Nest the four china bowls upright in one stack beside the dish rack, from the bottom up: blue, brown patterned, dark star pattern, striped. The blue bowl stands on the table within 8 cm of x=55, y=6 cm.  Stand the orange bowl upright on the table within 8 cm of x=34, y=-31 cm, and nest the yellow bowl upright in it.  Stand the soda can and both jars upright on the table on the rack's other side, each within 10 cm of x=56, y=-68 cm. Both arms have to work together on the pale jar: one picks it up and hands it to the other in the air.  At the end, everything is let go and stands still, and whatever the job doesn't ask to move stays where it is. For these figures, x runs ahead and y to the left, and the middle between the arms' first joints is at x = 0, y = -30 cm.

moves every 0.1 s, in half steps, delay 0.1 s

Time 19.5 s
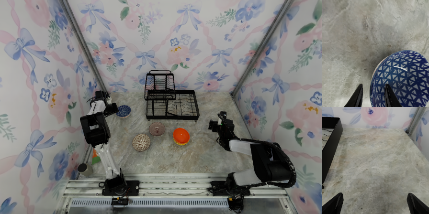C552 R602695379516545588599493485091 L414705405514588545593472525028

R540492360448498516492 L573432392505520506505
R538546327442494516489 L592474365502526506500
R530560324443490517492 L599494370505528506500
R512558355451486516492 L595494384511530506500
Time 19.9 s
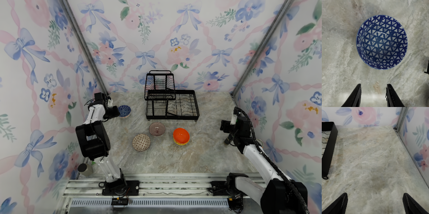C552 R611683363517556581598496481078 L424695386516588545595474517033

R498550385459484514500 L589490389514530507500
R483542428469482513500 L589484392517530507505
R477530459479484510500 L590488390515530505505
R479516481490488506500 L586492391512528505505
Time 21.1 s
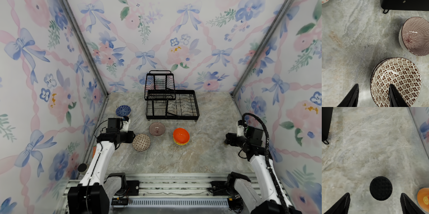C552 R612690345507572569599501488072 L454691346526583550597479484040

R501496502 L498516491494498502500
R503496503 L498514491494498502500
R503496503 L500508494
R503496503 L500504497
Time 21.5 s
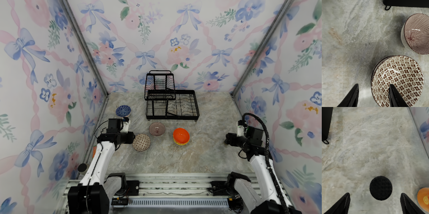C552 R612690345507572569599501488072 L454693345525584548597480485040

R503496503
R501496502
R501496502
R501496502
R501496502
R501496502
hold
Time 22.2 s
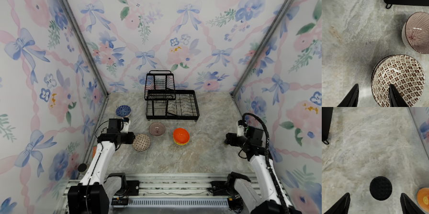C552 R612689345507572569599501488072 L454693345524585547597480486040

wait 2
R508514501 L503514500499502498500
R516528500 L504526499496502495500
R516560510 L507544499495504494500
R509594516 L511550506496506493500
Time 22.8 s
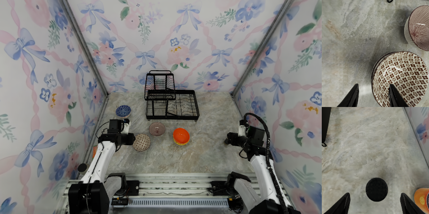C552 R615689345510571570599500486072 L454697344525587544597479487040

R499604520498494501500 L513540512501508492500
R498592523 L514528517506508492500
R498562525506496498500 L511506519510506494500
R499538527510496496500 L507494520512506495500
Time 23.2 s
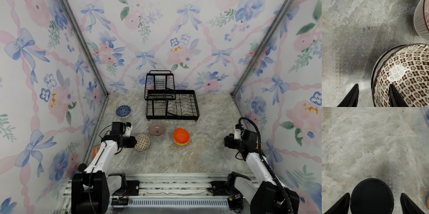C552 R615705347508575566599501486072 L455706342527588538596476487040

R499522520509496498500 L506488519512504495500
R495518507504498499500 L506490516510504496500
R492516499 L506490513507504496500
R489520494 L505490512507504496500
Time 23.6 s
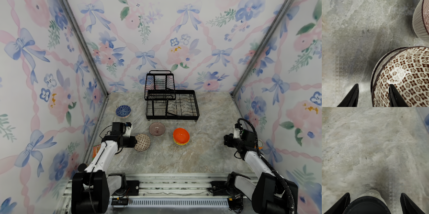C552 R617706351509571569599500486072 L455706343528588540596476486040

R489524491 L504492510506504498500
R490526488 L502494509506502498500
R492522488 L500496506
R496512493 L500496503
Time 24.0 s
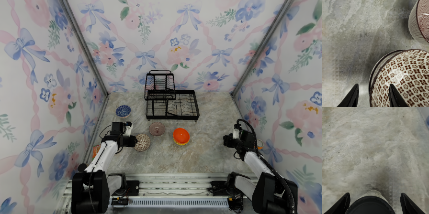C552 R616708350509571569599500487072 L456705344530586541595475484040

R499504498
hold
hold
hold
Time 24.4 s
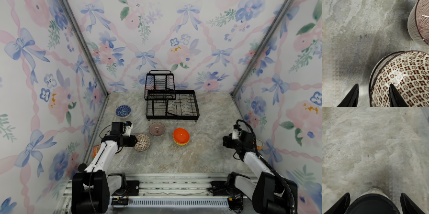C552 R615709350508572569599500488072 L456705345530586542595475483040

hold
R502502499500500500460 L500500500500500500461
R502502499500500500460 L500500500500500500461
R502500499500500500460 L500500500500500500483
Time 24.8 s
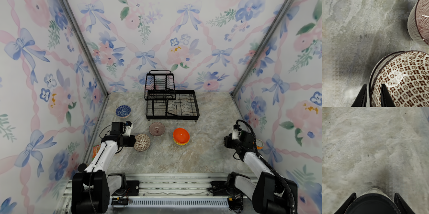C552 R615709350508572569599501488046 L456704345530586542595474483011

R500500500500500500462
R500500500500500500462
R500500500500500500462
R502482499 L499482498
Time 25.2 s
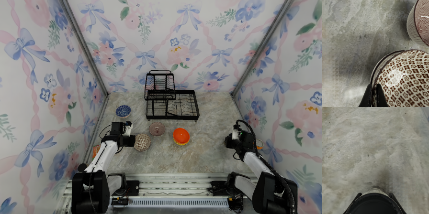C552 R615709350508572569599501488038 L456704345531585542595474483005

R500464500 L499462498
R495436528 L494418505
R491410563502496499490 L492374515501498502496
R490410620507496499490 L463378561503490500496
R488430651509498498490 L435406593499482498496
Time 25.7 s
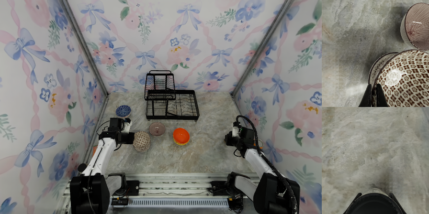C552 R614703354506574567599501490038 L455693347529586542596475484005

R485458663507500499490 L412456616492476497496
R486458671510500496490 L412480624490476495496
R490444681517502496490 L412478631498476494496
R489434689523502496490 L412468640503476495496
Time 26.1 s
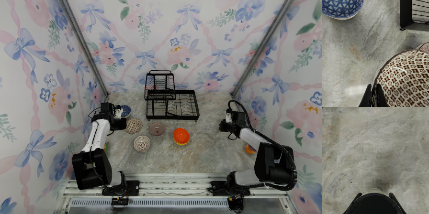C552 R610703376503578563600501493038 L440688365524588542597475499005

R488438688521500497490 L409468645505474496496
R485448685517500498490 L409472645503472495496
R485464672514500498490 L412488634500472494496
R483480658511500498490 L413500626499472496496
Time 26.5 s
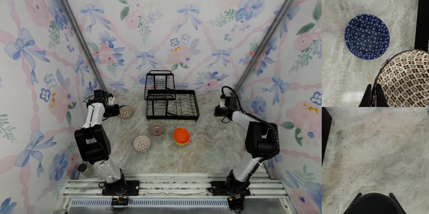C552 R607699406503574567600501495038 L425686389519587545596474510005

R486490618507500499490 L431508594498476494496
R488494590 L448510571499478496496
R495484552 L472500535499486496496
R499472530506500498490 L489490518500490497496
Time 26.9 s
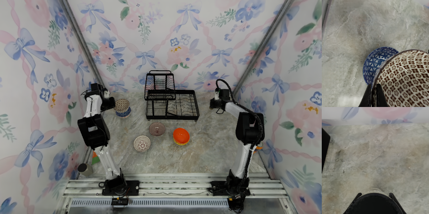C552 R605703424502573568600501496038 L414690404515588546594473521005

R500464518507500499490 L495482510502494499496
R500462518509500498490 L495480510
R501460520510500499490 L495480510
R500458521511500498490 L494480511
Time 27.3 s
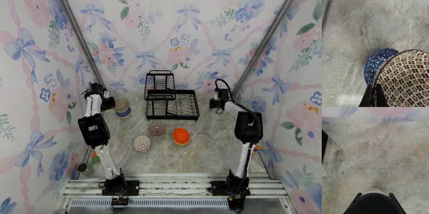C552 R605704424502574567600501496038 L414690404515588545593472523005

R500464518510500499490 L495486510
R499476511507500499490 L497494505
R500486506
R500490503 L500506500
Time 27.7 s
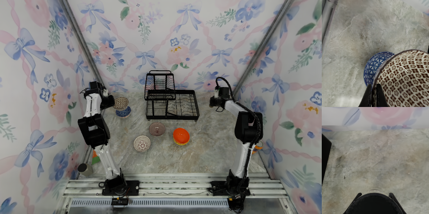C552 R605701426502572569600501496038 L413687406514587547593472524005

R500490503
R500490503
R500490503
R498490504
R500490503
R500492503
R500492503
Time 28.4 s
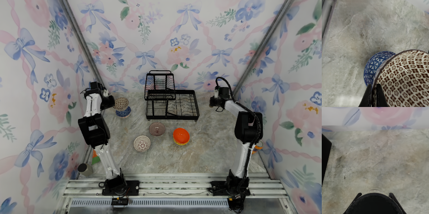C552 R605701427502572569600501496038 L413688406515587546593472524005

R501492502
R500494500
R500494500
R500494500
R500494500
R500496500
R500496500
R500496500
R500496500
R500496500
R500496500
R500496500
R500512500 L500514500
R500526500 L500528500
R500542500 L500556500
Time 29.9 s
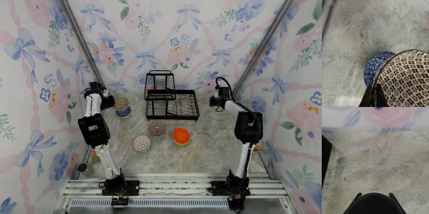C552 R605700427502571570600501496038 L413689406514587547593472524005

R500560494 L500580497
R501574489492500499490 L500576497
R500582487490500501490 L497560503
R500576487490500501490 L495546507
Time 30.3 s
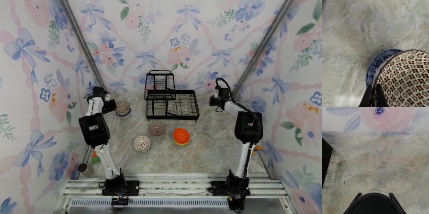C552 R605700428503568573600501496038 L414699405515588545593472525005

R500574487489500499490 L495542507
R500574484487500500490 L498538501
R500572484487500500490 L499532498
R500574484484500500490 L500528497
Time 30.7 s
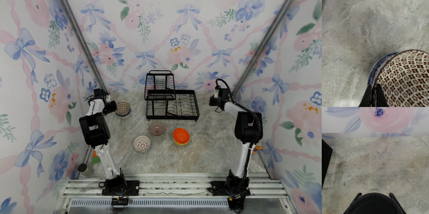C552 R605700429503567575600500496038 L413702406514587548593472524005

R498574483484500500490 L502524496
R500568484484500500490 L502524493
R500552487487500500490 L502524493
R499526493494500500490 L502522493
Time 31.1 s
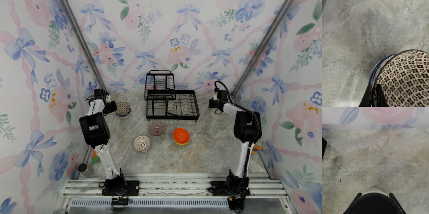C552 R605707427503570571600500496038 L413702406514587548593472524005

L500516494
R499504496 L500508497
R499504496
R499504496
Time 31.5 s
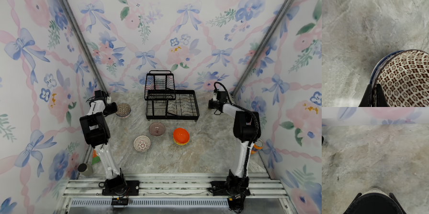C552 R605709427503570571600500496038 L413705405515587546593472524005

R499504496
R499504496
R499504496
R500504494
R500504494
R500504494
R500504494496500501534 L498498501500500500524
